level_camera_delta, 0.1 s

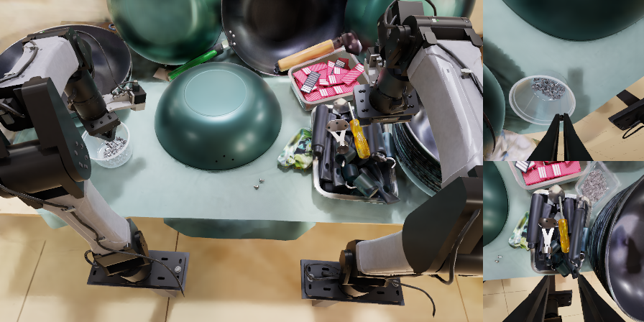R 266 504 389, 15 96 22, 99 -15 -1, 43. L -317 599 418, -1 100 -3, 60 -2 -80, 8. Camera 711, -1 86 50, 100 1 0

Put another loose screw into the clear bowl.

R500500500500500500501 L473523513501501500495
